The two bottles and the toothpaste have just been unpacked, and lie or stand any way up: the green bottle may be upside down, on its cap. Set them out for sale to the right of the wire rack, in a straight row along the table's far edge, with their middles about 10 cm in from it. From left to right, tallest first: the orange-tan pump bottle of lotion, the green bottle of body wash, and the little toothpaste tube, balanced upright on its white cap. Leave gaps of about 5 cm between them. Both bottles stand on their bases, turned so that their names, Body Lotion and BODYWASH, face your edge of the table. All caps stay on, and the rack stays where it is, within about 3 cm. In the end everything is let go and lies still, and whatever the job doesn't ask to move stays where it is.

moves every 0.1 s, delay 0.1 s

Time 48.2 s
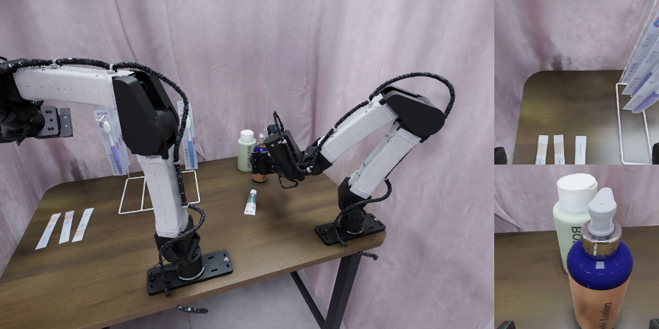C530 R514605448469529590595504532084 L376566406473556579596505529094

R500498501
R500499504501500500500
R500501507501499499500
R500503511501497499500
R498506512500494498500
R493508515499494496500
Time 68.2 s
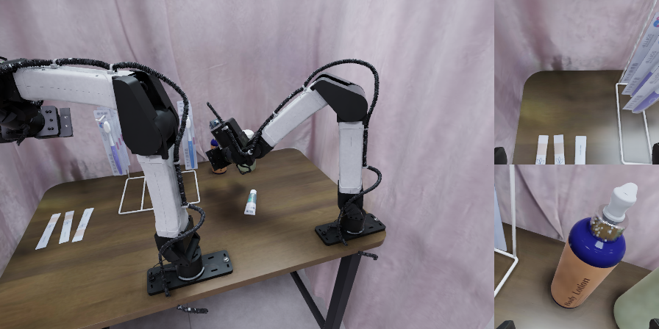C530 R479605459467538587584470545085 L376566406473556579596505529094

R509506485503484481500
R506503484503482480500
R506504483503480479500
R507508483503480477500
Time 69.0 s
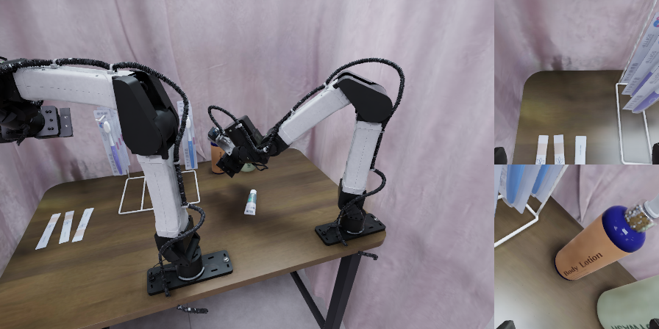C530 R483605451454545576551443564085 L376566406473556579596505529094

R508511481503479476500
R509513481503479476500
R510514481504478475500
R511515480504478475500
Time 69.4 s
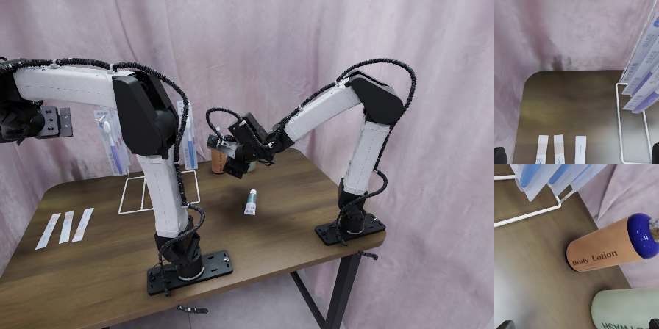C530 R484605446449552569525432569085 L376566406473556579596505529094

R511515480503478475500
R512515480503479476500
R512514480503479476500
R511512481503478477500
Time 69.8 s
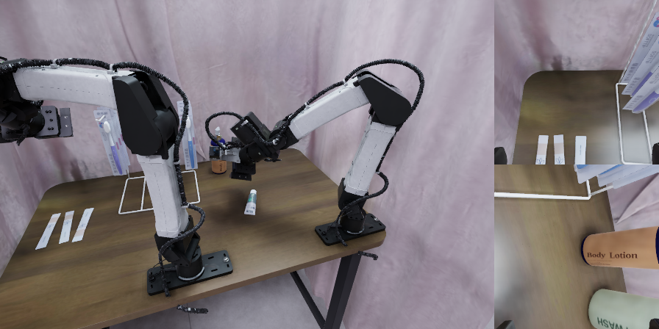C530 R486607441448560561496427568085 L376566406473556579596505529094

R511510481503478477500
R510508482504478478500
R509506482504478478500
R507503482504478479500
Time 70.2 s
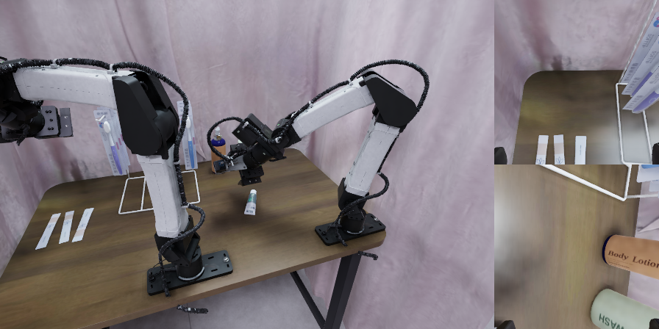C530 R490611436451569553467429562085 L376566406473556579596505529094

R507501483503479480500
R508501483503479480500
R510501483503479479500
R511502483503478479500
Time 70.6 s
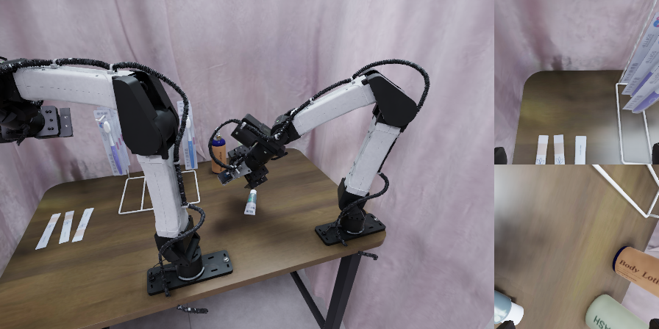C530 R491612431455576547443435550085 L376566406473556579596505529094

R511502483503478478500
R512504483503478478500
R512504483503478478500
R514507483503479477500
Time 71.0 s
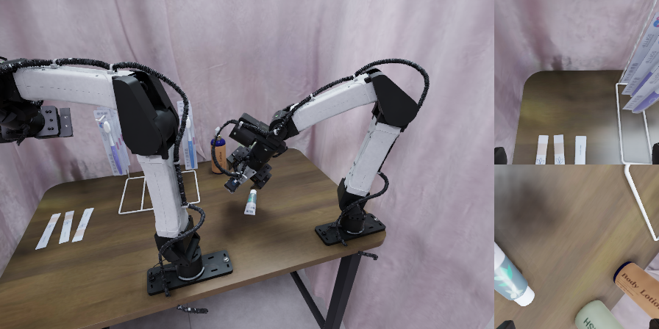C530 R493612426459581542423445533085 L376566406473556579596505529094

R515509484503479476500
R515510485503480476500
R514516490501484476500
R513519493500488478500
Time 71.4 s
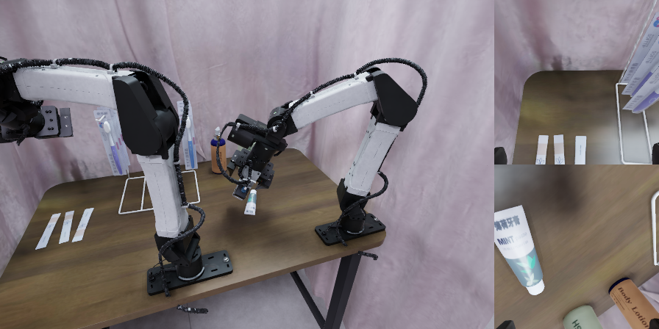C530 R496613421465586538411458514085 L376566406473556579596505529094

R511518496499492481500
R510516497499495485500
R507514498499497487500
R507514499498498488500
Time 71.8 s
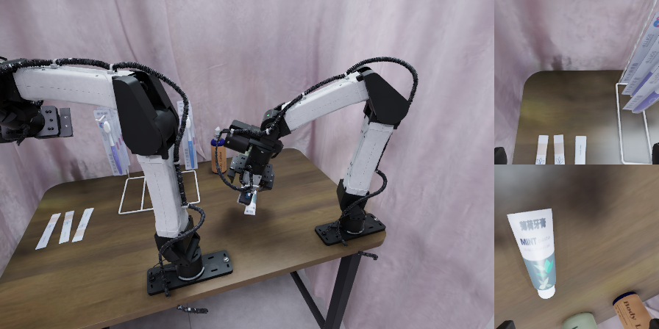C530 R497617421473589536405469507085 L376566406473556579596505529094

R506515499498499489500
R506514500498499489500
R506511500498500491500
R506509500498500492500
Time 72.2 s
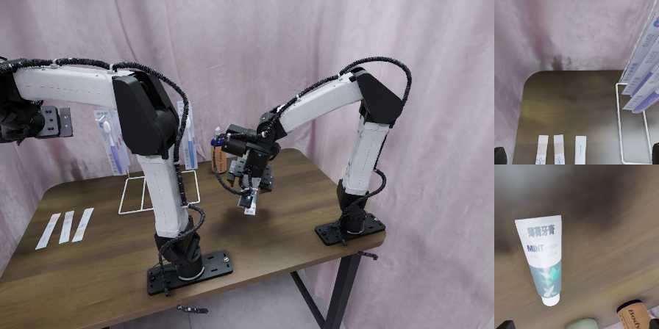C530 R497619420477591536404473506085 L376566406473556579596505529094

R506507500498500493500
R506507500498500493500
R506506500498500493500
R506507500498500493500
R506506500498500493500
R506506500498500493500
R506506500498501493500
R506506500498501493500
R506507500498501493500
R506507500498501493500
R506507500498501493500
R507507500498501493500
R506507500498501493500
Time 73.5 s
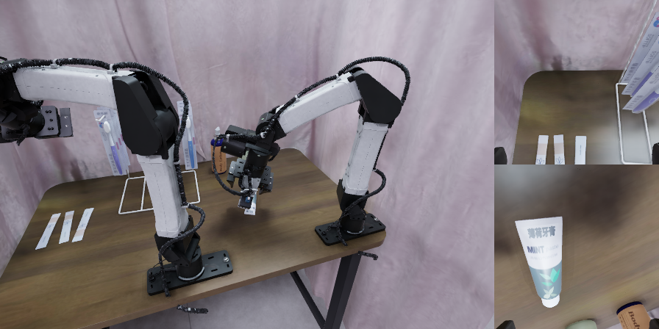C530 R497620420478591536404474505085 L376566406473556579596505529094

R506506500498500494500
R505504500498500495500
R505504500498500495500
R505504499499500495500
R505504499499500495500
R505504500499500495500
R505504500499501495500
R505504500499501495500
R505504500498501495500
R505504500498501495500
R507509502498501495472
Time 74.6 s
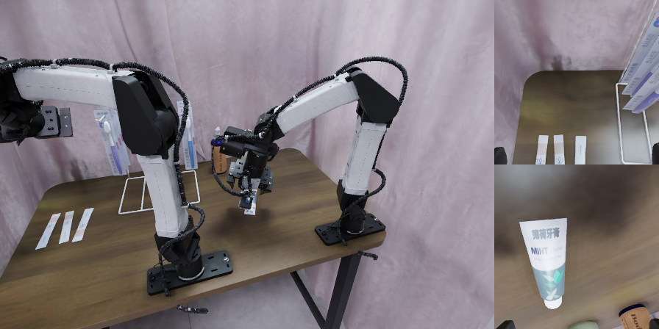C530 R497620420479591535403476505085 L376566406473556579596505529094

R510514503499502494472
R512521505499502492485
R515527507499503489500
R515532507498504487500
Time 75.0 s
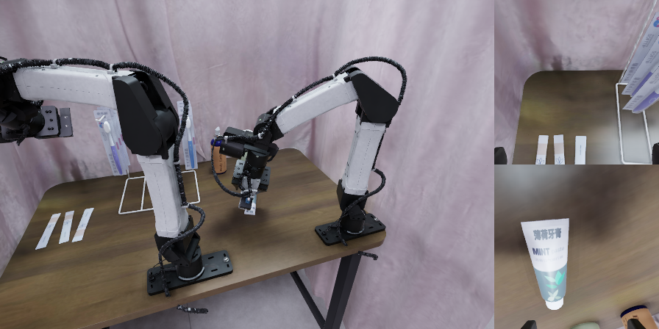C530 R498622421481592535403478506057 L376566406473556579596505529094

R512531506498503488500
R510525505498503490500
R508520505498503492500
R507517505498503493500
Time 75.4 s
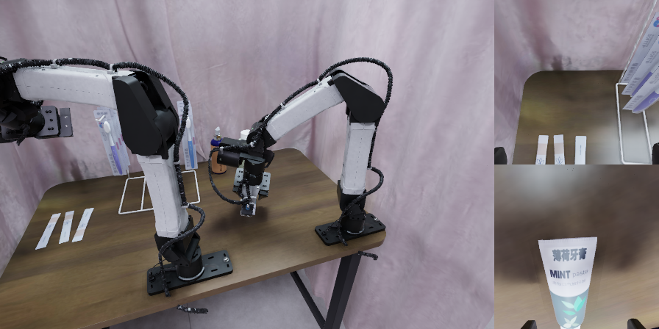C530 R500629422491594534401487509057 L376566406473556579596505529094

R506517505498502493500
R505514504499502494500
R504513503499502494500
R503513503499502494500
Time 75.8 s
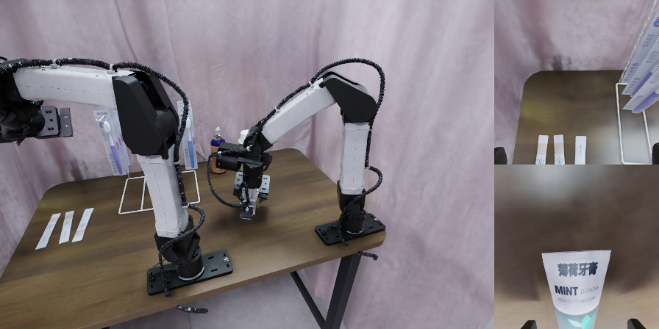C530 R501633423495594533401491510057 L376566406473556579596505529094

R503512504499502494500
R502509504499502496500
R502505504499502497500
R502504503499502498500
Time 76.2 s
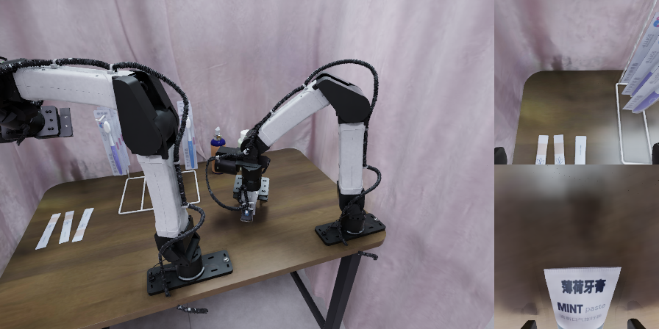C530 R501635423498594533401494510057 L376566406473556579596505529094

R502504503499502497500
R502504502499501497500
R502504502499501497500
R503505502499501497500
R503505502499501497500
R503505502499501497500
R503505502499501497500
R503505502499501497500
R503504502499501497500
R502502501
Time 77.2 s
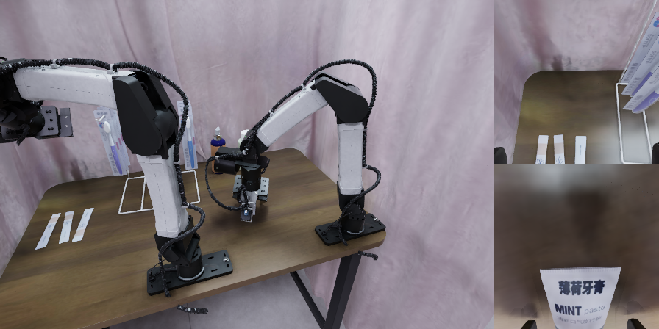C530 R501636424499594533401495511057 L376566406473556579596505529094

R502500500
R502500499
R503501499
R504501499
R504501499
R504501499
R504501499
R504501499
R504501499
R504501499
R503501499
R503500499
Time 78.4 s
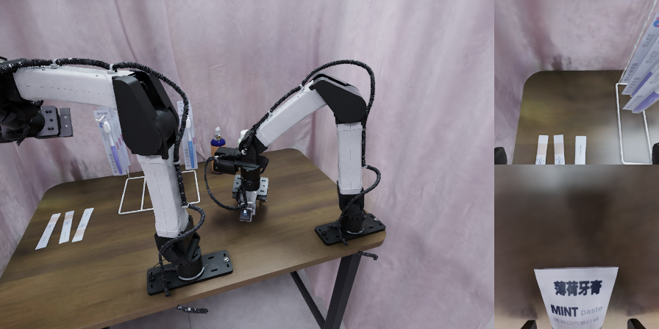C530 R501636425499595533401495512057 L376566406473556579596505529094

R502500500
hold
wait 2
R501499500500500500495
R501500500500500500495
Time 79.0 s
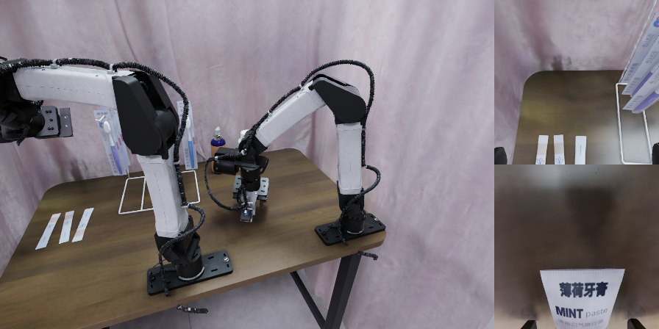C530 R501636424500595532401496512056 L376566406473556579596505529094

R501500500500500500493
R501500500500500500493
R501500500500500500493
R501500500500500500493
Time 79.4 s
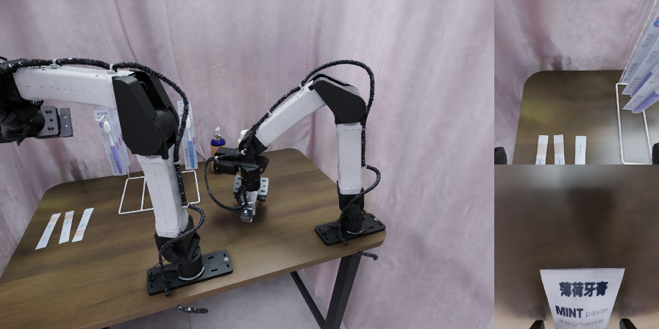C530 R501636425500595532401496512047 L376566406473556579596505529094

R501500499500500500493
R501500499500500500493
R501500500500500500493
R501500499500500500493
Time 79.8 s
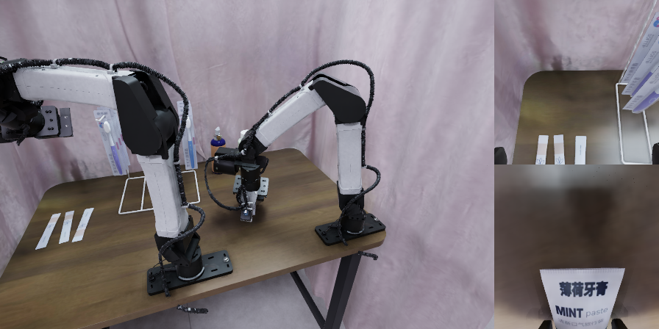C530 R501636425500595532401496512036 L376566406473556579596505529094

R501500499500500500493
R501500499500500500493
R501500499500500500493
R501500500500500500495
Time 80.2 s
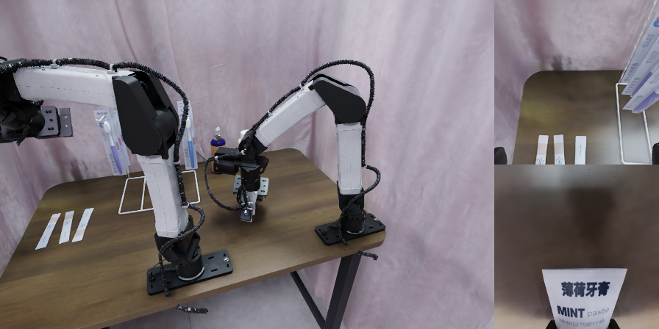C530 R502636425500595532401496512030 L376566406473556579596505529094

R501500500500500500495
R501490500500500500506
R500480500
R501469503499503503500
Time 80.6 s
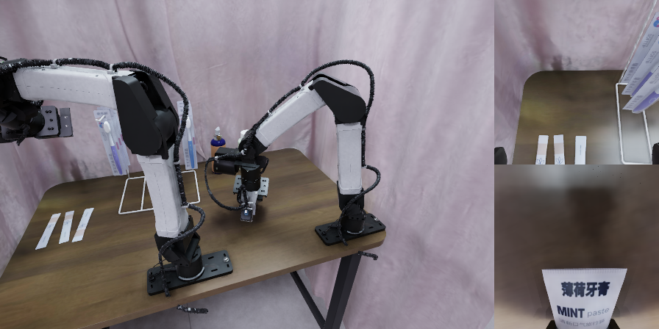C530 R502636424501595532401497512029 L376566406473556579596505529094

R500460507498505508500
R503464513497510514500
R505471517495513518500
R505481519494515520500
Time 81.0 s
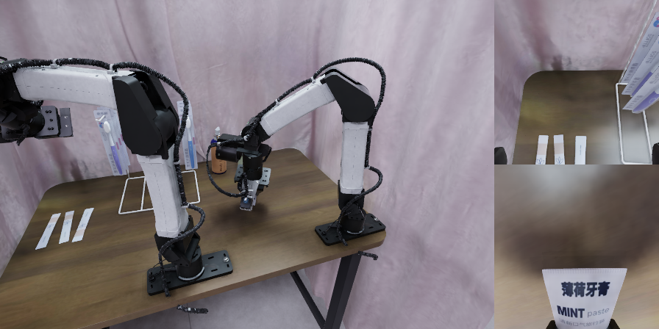C530 R503627428497595530402491518029 L376566406473556579596505529094

R505489518493515521500
R500491518493516524500
R495489519494516526500
R492487521495516528500
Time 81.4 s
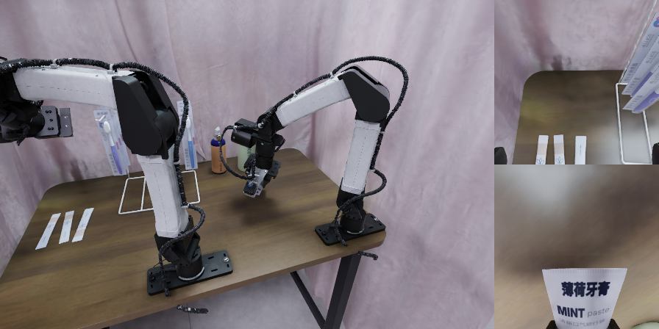C530 R509625435489596524409480536029 L376566406473556579596505529094

R491486521495516529500
R491486522495516529500
R490485522496516530500
R489484523496516530500
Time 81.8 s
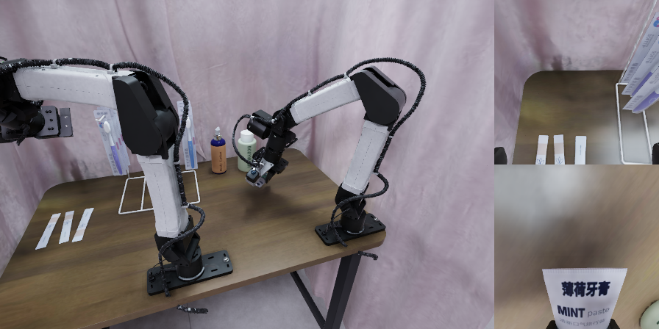C530 R512623442474594521423466554029 L376566406473556579596505529094

R489483523497516530500
R489481525497516531500
R489480525498516531500
R490478527498516531500
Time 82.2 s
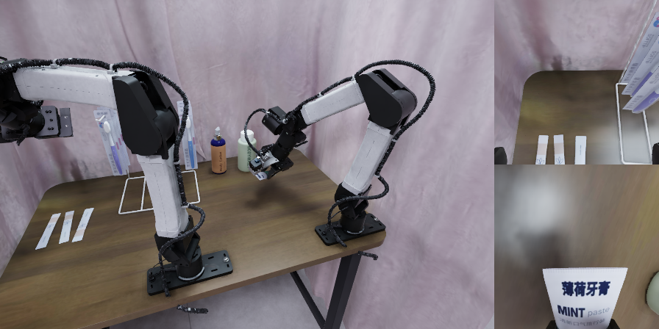C530 R515623449459589522443457570029 L376566406473556579596505529094

R489476527499515531500
R490475528499515531500
R491474528500515531500
R492473528500515531500
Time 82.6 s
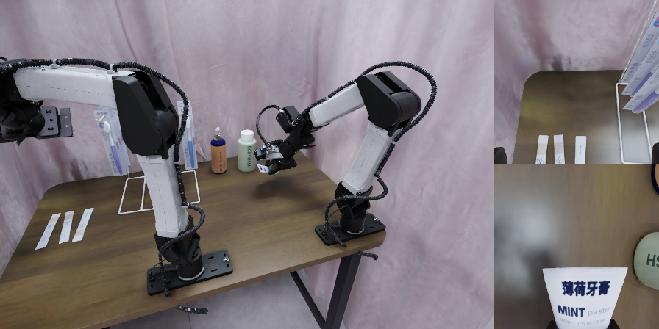C530 R517622456446580526468452582029 L376566406473556579596505529094

R493472529501515531500
R493471530501515531500
R494471530501515531500
R495472531501515531500
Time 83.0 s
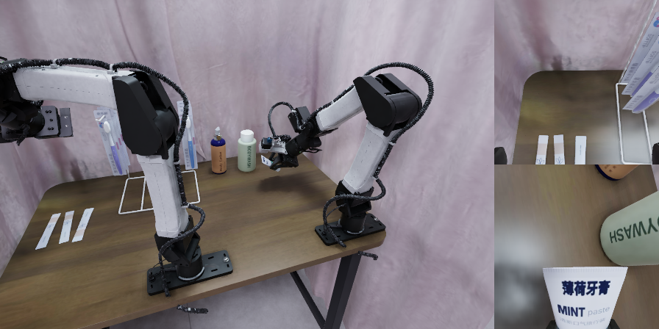C530 R520620464435568534495453588029 L376566406473556579596505529094

R496474531500515530500
R496476531499515529500
R496475532500515529500
R496474532500515529500
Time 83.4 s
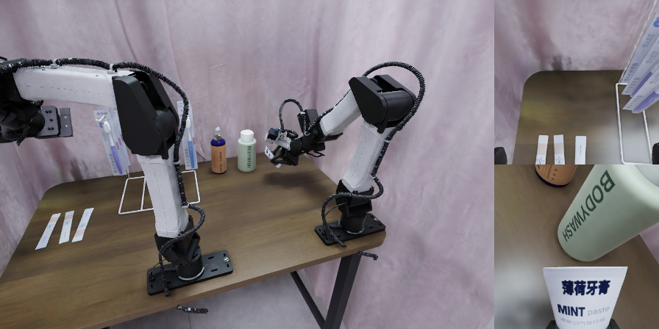C530 R523618472429556543522460589029 L376566406473556579596505529094

R496474533501515529500
R494474534502515529500
R493474535502516528500
R493473533503515527500
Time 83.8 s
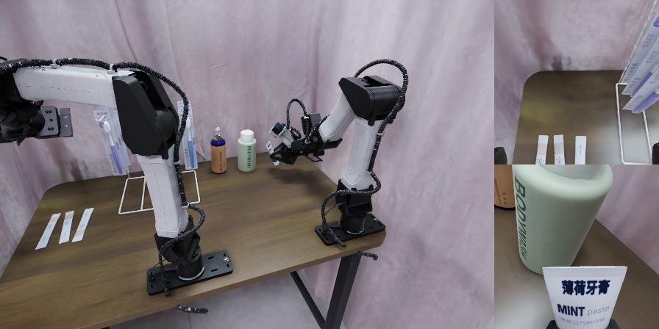C530 R524619480427544552546474585029 L376566406473556579596505529094

R495472533504515526500
R497472525506512520500
R498473523507512517500
R499473522508511516500
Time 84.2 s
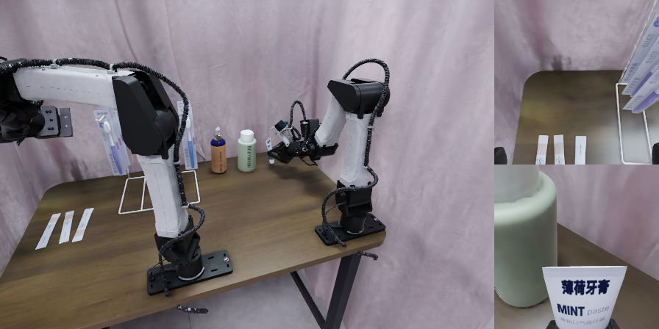C530 R523619487427534559559489580029 L376566406473556579596505529094

R500477519507510513500
R500481517507508512500
R499480515509507510500
R498482515509507510500
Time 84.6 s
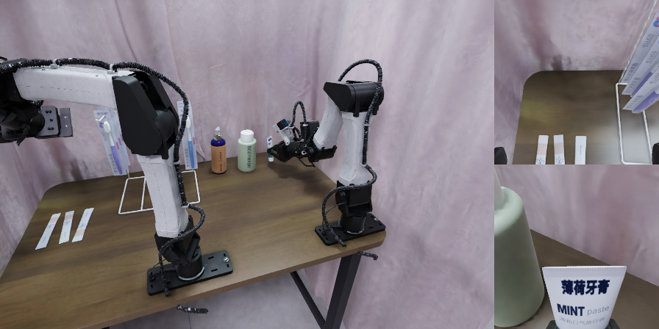C530 R523619491429530564566497575029 L376566406473556579596505529094

R499480513510506508500
R498480511510504507500
R497480509511503506500
R497482508510503506500
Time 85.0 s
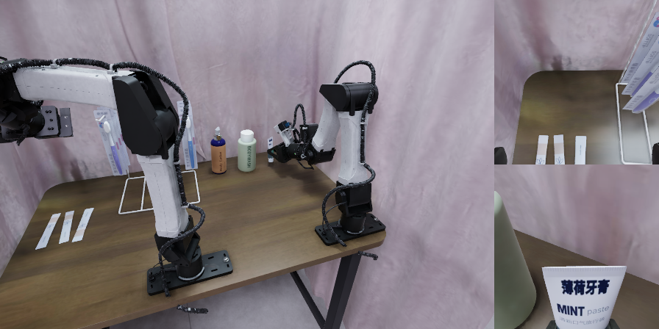C530 R524621492430528566569500573029 L376566406473556579596505529094

R497481507510503505500
R497479507510502505500
R497478506510502505500
R497479505510502504500
